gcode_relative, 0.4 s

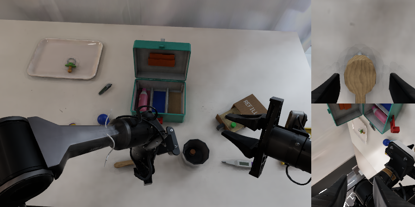R 211 -142 256, 52 77 -38, -64 6 -76, 32. L 189 61 29, -4 14 -99, -97 -26 1, 59. Camera 6 10 693, 50 2 -87, 5 -100 1

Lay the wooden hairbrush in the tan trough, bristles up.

T1 G91 G1 X0.0 Y0.0 Z0.0 A0.0 B0.0 C0.0 S32.4
T2 G91 G1 X-0.4 Y0.3 Z-2.2 A0.0 B0.0 C0.0 S59.9
